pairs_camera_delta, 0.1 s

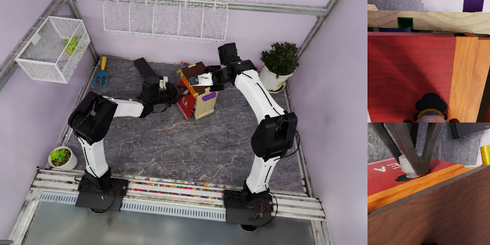R 87 -176 871, -49 1 87, -15 -99 -8, 0. L 0 -146 935, 83 -28 49, 25 -59 -76, 28. Camera 888, 2 -50 -87

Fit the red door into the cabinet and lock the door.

R: position x=+0 y=+0 z=+0 rotation rx=+0.0 ry=+0.0 rz=+0.0 | L: position x=-1 y=-2 z=-4 rotation rx=+0.5 ry=+0.2 rz=-0.1 grip=-28
